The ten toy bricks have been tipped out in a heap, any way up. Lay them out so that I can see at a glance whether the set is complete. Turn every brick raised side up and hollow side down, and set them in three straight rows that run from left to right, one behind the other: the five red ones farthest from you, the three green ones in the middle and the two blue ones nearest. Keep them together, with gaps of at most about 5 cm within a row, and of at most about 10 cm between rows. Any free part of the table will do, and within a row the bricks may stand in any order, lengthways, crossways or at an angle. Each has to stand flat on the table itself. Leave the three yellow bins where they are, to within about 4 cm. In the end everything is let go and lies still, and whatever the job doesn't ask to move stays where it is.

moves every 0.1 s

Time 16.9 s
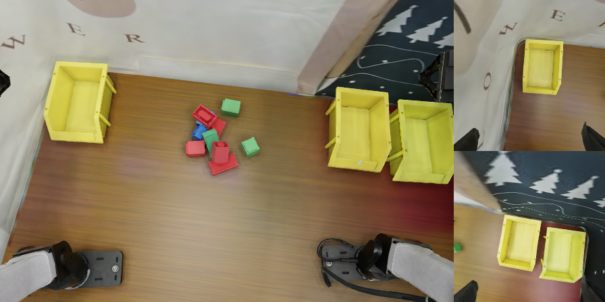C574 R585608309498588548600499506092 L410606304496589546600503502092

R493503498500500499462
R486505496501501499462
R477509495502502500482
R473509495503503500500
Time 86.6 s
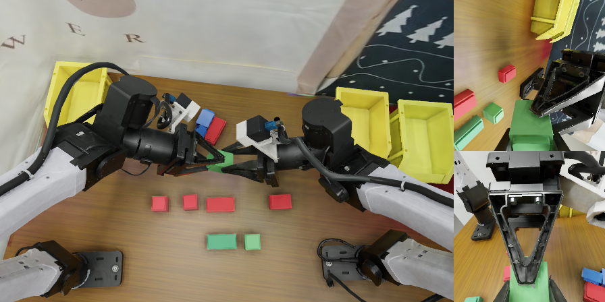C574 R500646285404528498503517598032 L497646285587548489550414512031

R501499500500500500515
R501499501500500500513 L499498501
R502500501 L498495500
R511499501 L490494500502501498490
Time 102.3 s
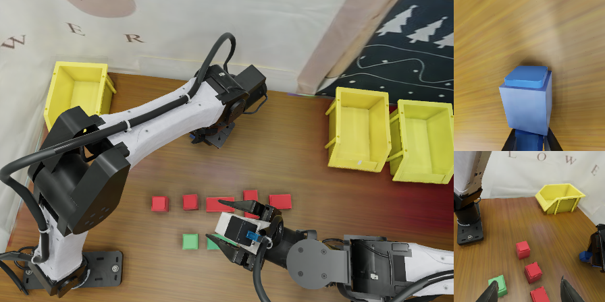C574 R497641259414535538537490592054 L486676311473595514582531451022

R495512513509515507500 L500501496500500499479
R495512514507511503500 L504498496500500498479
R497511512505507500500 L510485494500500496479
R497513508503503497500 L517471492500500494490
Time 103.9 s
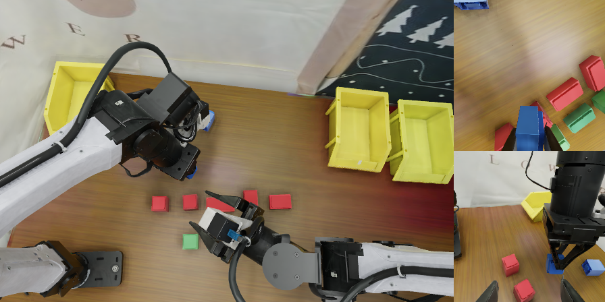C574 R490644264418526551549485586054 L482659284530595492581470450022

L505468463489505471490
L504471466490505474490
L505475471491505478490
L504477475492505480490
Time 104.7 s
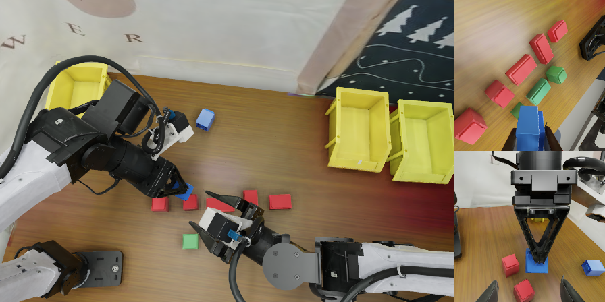C574 R490644264418526551549485586054 L480650274558579480566440454022

R499501501 L503484486496503490490
R498501501 L502484487497503490490
R497502502 L501483487498502490490
R498502502 L501485488498502492490
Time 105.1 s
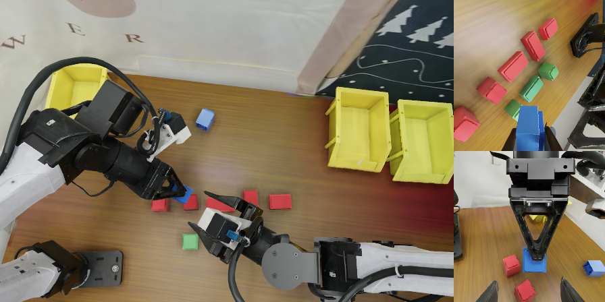C574 R490645264417525550548485586054 L480648272562575477562435456022

R498501502 L502488489498502493490
R499500503 L503490491499502494490
R499500503 L503491492499502494490
R499500503 L503491493499502495490
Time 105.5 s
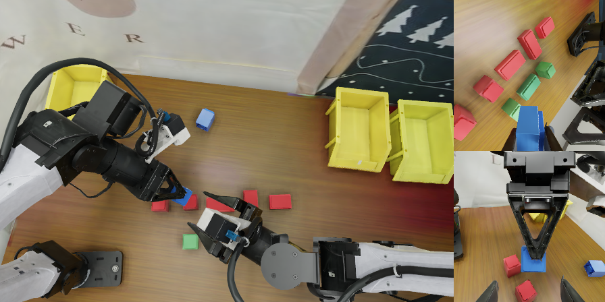C574 R489645263417526550548485587054 L480647271563574476561434456022

R499500503 L503492493499502495490
R500499502 L502493494499501496490
L501495495
L500498497
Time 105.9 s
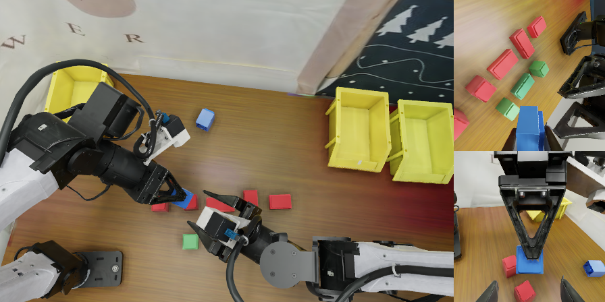C574 R489645264418526551548485586054 L480645270566571475558431456022

hold
hold
hold
hold
R496503502500500497500
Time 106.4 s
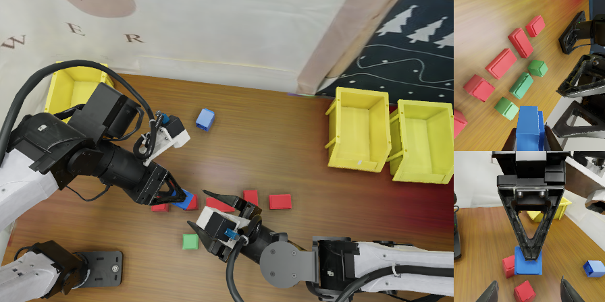C574 R489645264418526551548485586054 L480645269566571474557431456021

R492506504499500494500
R487507506499499495500
R485507507499499498500
R486508506
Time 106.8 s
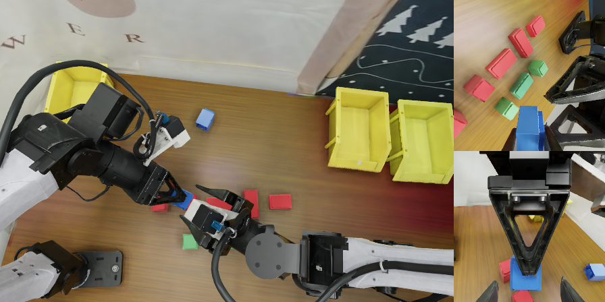C574 R485646267419529551549484586054 L480645269566571474557431456021

R487507505
R491506503
R494504501
R497503500500499500492
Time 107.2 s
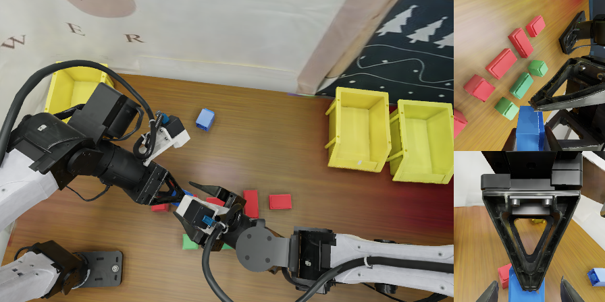C574 R482647268419529550548485586052 L480645269566571474557431456021

R498502500500499500492
R498504500500500499460
R498504500500500499460
R499504501500500499470
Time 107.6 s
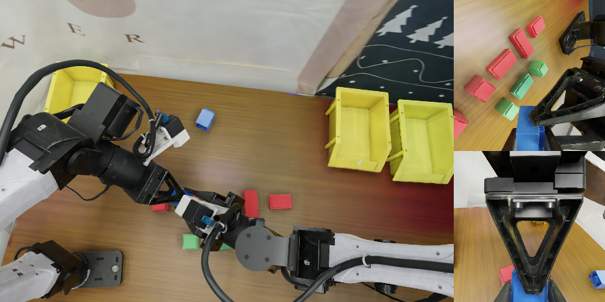C574 R482646268418528550547485587031 L480645270566571475557431456021

R500504501500500499470
R500504501500500499470 L500500500500500500516
R500504501 L500500500500500500516
R502504500500501499490 L501499501500500500514
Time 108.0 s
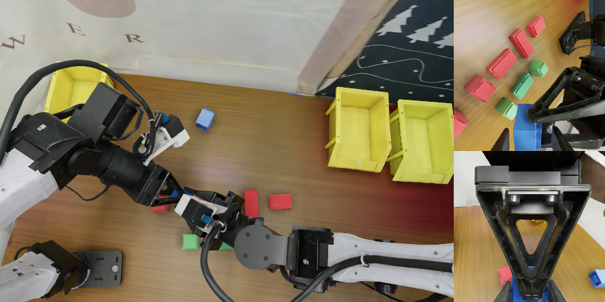C574 R482647268418529550547485587031 L480645269566571475557431456036

R504502499 L502498503
R513508497500502500490 L498492508
R521514495500503501490 L494485512
R530524490499502498490 L488481524505500501500
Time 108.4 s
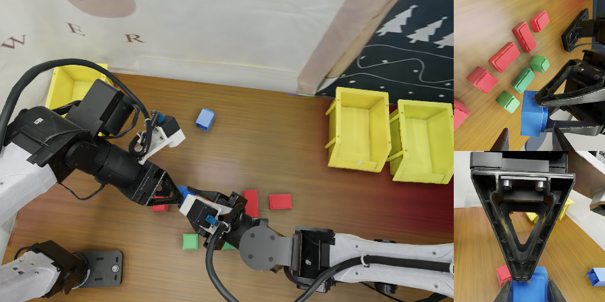C574 R484649268419528551549484586031 L477644270564572472560431460037

R534529486499501496490 L485479533509501503500
R533526478497499494490 L493489541511501505500
R533525474496497491490 L503500547512500506500
R526515467493493490490 L509508548512498509517
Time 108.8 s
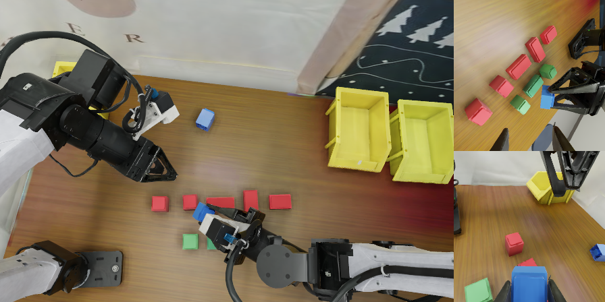C574 R493656261420537547543481588031 L475642281560577478564437456041

R519505463491490491490 L511511549513496512517
R517503461490489489490 L513512548514494515508
R515501460488488489490 L515513546515492517500
R514500461488488488490 L516515546515491518500
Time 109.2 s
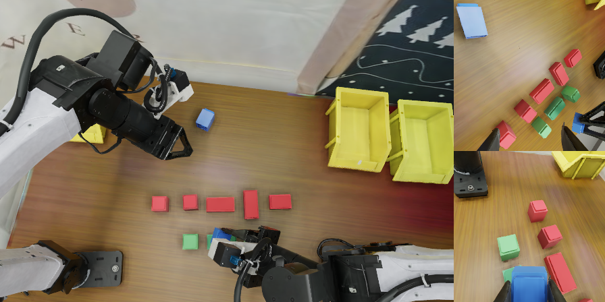C574 R501660249424556534528481594031 L480647294549587491573453451053

R514502460487488487490 L515516546515489519500
R513505462487488486490 L514517546515489519500
R513506463487488485490 L513518546516488520500
R512511467489487484490 L512517544517489519500
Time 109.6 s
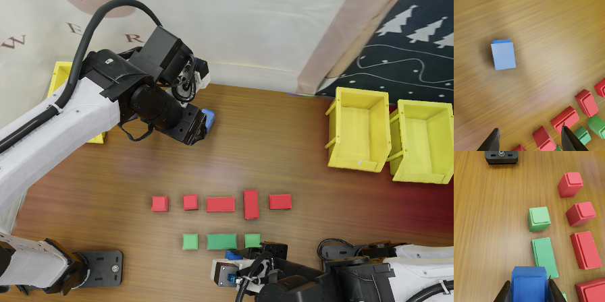C574 R506663239434573518513487598031 L485654305531595505584475451053

R511516469490487482490 L511516541517489518500
R510518473491488484490 L508515536515490516500
R508515476492490488490 L507514532514491514500
R505512482493492492490 L503515523510492511500
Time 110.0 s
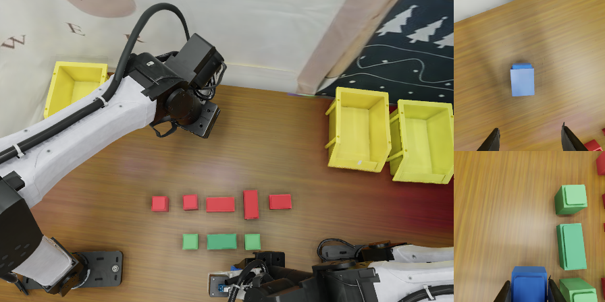C574 R509668233446584506502494600031 L487661312514598517589495455053

R504512487495494494490 L501515516508494508500
R504509491497495496490 L501510512506496505500
R503509493498497498490 L502509508504497502500
R502511495 L502512505
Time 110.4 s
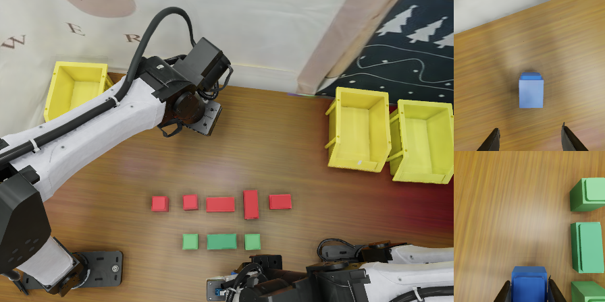C574 R508670231448585501498498600031 L487663314510597522591500458053

R504514496 L503515504
R508517497500498497490 L503516503
R511518498500499496490 L502515503
R512516499500499496490 L502514503
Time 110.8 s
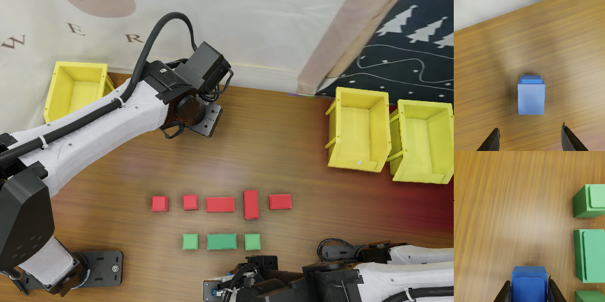C574 R507671230447585500498498600031 L487667315510597522591500458053

R512514499500499496490 L502514503
R512512499500499497490 L502512503
R511512498500499497490 L502510502
R511512499500499496490 L502507503
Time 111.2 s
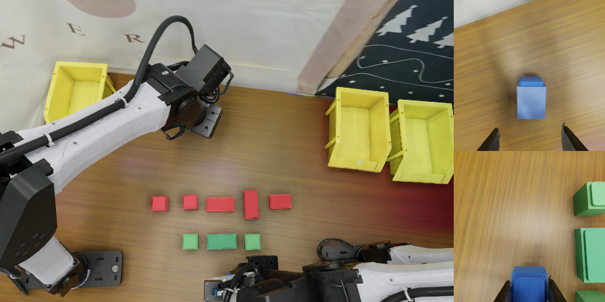C574 R507672230447585500498498600031 L487668315510597522591500458053

R511511499500499497490 L502506503
R509509499 L502506503
R506507499 L502508503
R501505499 L502510502
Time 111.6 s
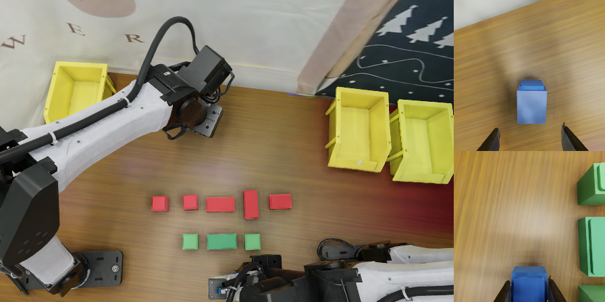C574 R510675231449586500498498600031 L488670315509597523591501459053

R500503499 L501507500
R501503499 L501504500
R501502499
R501502499
R501502499
R501502499
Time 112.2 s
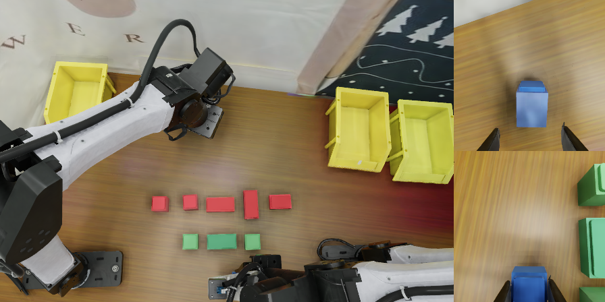C574 R510675230449586500497498600031 L488671315509597523591501459053

R501502499
hold
hold
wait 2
R499504500 L500504501500501499500
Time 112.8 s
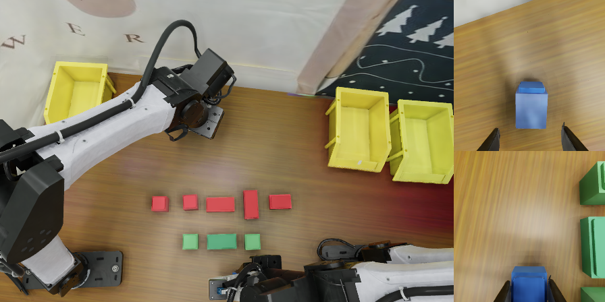C574 R510676230449586500497498600031 L488671315509597523591502459053

R499508499499500499490 L501508501
R499511499 L499513499
R500511499499499498490 L498516498
R500507499 L498515498
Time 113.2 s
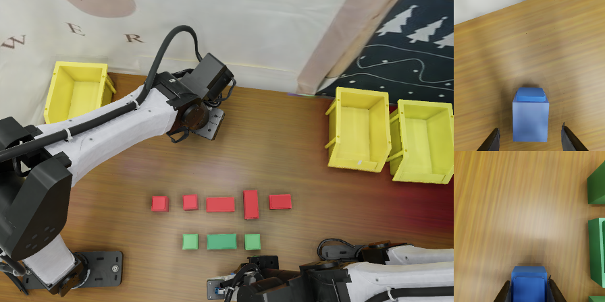C574 R509679230450587499496499600031 L488675316509597524591501459053

R500504500 L499513498
R500502501500500499516 L499508499
R500502501500500500516 L499505499
R497497500500500501513 L499503499499501500492
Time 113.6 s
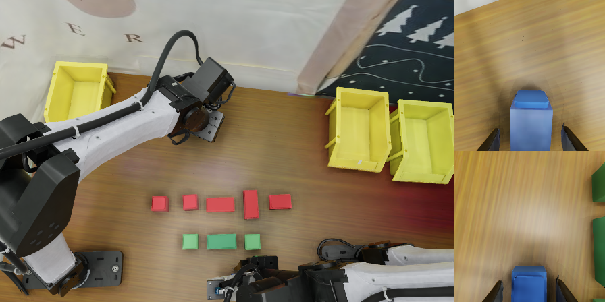C574 R509680229450587499496500600045 L488678316509597524591501459051

R495493500499500502500 L499502499499501500492
R492479500499500504500 L499502499499501500460
R489465499499500505500 L499503499499501500460
R489452504498501507500 L501498501500501499470
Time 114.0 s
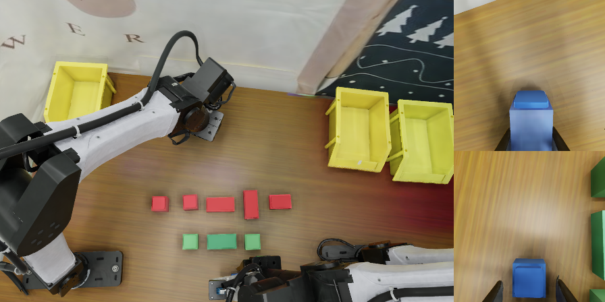C574 R510677229452588498496500600045 L488678316509597524591501459030

R486445508497502509500 L502493503501501498470
R492448517496503508500 L504478505502501497470
R496452524495503508500 L506463507503501496490
R499454528493502508509 L506450506504502496490
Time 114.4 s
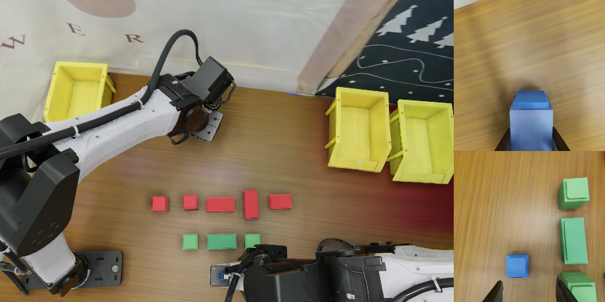C574 R511665236448585498503504600047 L488676315507597521591502459030

R500455528491502509509 L507439508507503494490
R500456526489501511500 L500441497507504495490
R500456525487501512500 L493448486507505497490
R501460525485501510500 L491453480509506497490
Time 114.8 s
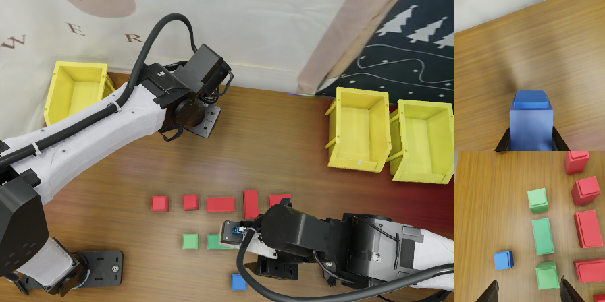C574 R513656246443582494511515598054 L487665314509597524591502458030

R501464524484501509500 L489458476512506498490
R500464524484501510500 L488462473514507499490
R499462524484501511500 L488463472516508499490
R498460525485501513500 L490465471518509499490
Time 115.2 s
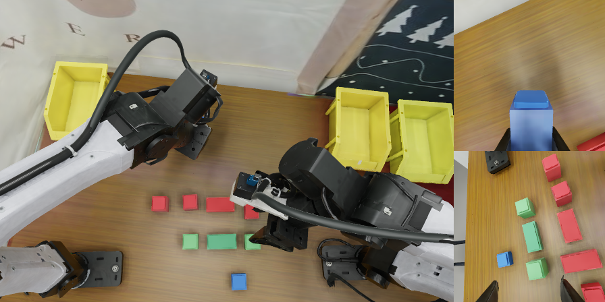C574 R515648258438577484521535591054 L484654302514593535587506450030

R497458526486501514500 L491468470520510500490
R497461524487501514500 L494472469521509500490
R496462524488501514500 L496474468521508500490
R495465520489500514500 L500478469521507500490
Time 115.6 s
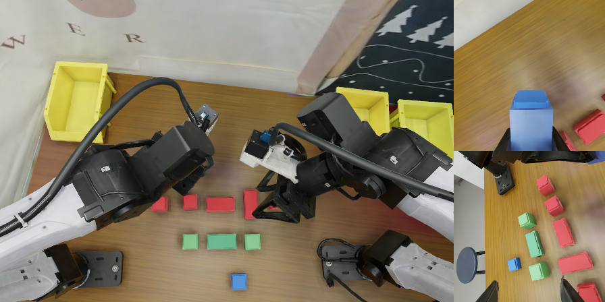C574 R516641266431568477524552582054 L484648289520584550579517441030

R493467518490500514500 L503480471521506500490
R489474513493499512500 L506483475521505499490
R486480510494499511500 L507485479522505499490
R487490506497499507500 L507487483522505499490
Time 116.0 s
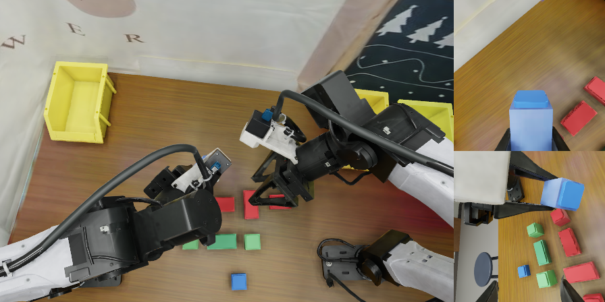C574 R513638270426560471520561576054 L489646277527573563571529436030

R488498505499500505500 L506488486523506500490
R489501503 L505493489522505502490
R491505501 L504497492520505504490
R495506498497500499500 L500497498515502504490
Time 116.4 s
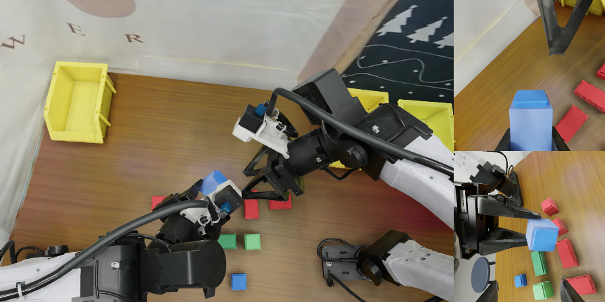C574 R510639272424558472519561577054 L493647272534560573565541436030

R496506499 L500498498513502504490
R496506500 L503496496512503502490
R497505500 L502496497510502501490
R499503499 L501497498509501502490
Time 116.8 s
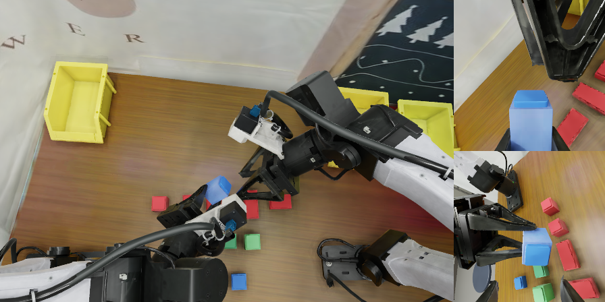C574 R509640272424558471519562576054 L495647269536553577562548438030

L501497498508501501490
L501497498507501501490
L500498498505501501490
L501499498505500501490
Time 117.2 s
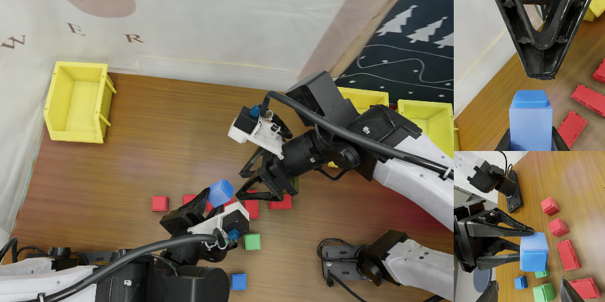C574 R508640272424558471519562576054 L496648268537549579561551439030

L501499498504500500490
R498502500 L499498500
R497503499 L498496501
R498503499 L498496502
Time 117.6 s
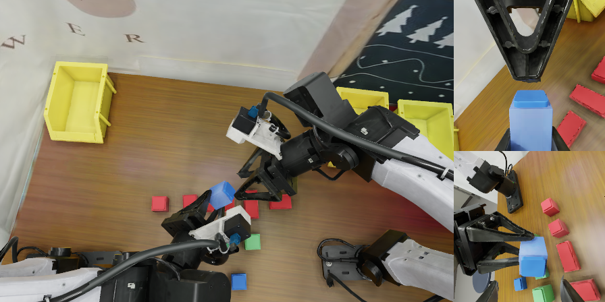C574 R508641272424558471519562576054 L496648267537548579561552440030

R499502499 L499496501
L498496501
L499496501
L499497501
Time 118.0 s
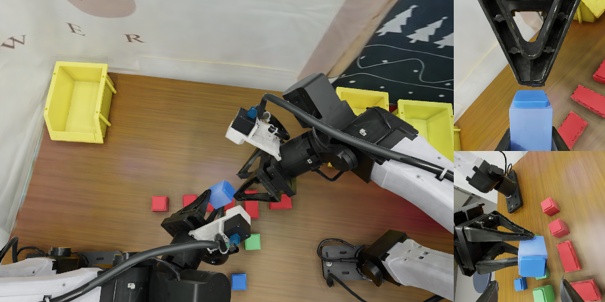C574 R508641272424558471519562576054 L496648268537547580561553441030

L499498501
L499498500
L500498500
L500498500
hold
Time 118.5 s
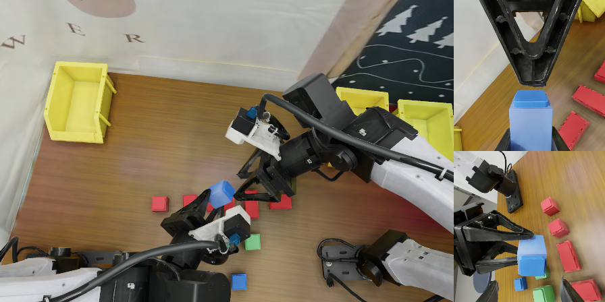C574 R508641272424558471519562576054 L496648268537547580561553441030

hold
hold
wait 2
R496504499500501500500
R491509497
